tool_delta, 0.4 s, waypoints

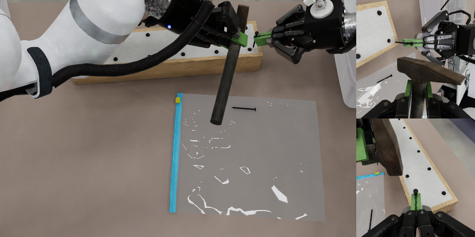R 169 753 555, -84 51 19, 23 1 97, 2. L 108 691 505, 80 60 -5, 59 -79 -16, 23. Camera 854, 0 89 45, 100 0 0

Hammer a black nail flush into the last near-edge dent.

R503502505500501499499 L501504506500501500477
